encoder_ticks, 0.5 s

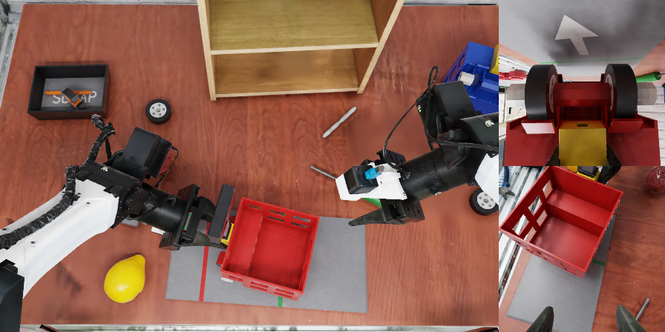R joints 11 86 68 -70 -45 -89, 231 -137 181, -12 70 -70, 98 18 1, 50. L joints -23 91 47 -33 58 -106, 201 61 107, -23 -82 -52, 97 -26 -1, 30. Camera 22 22 855, 37 0 -93, 0 -100 0
2175,3026,2820,1248,1536,1036,50,1785,3087,2588,1672,2707,844,30

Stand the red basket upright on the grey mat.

2175,3026,2820,1248,1536,1036,51,1785,3112,2567,1716,2705,847,0
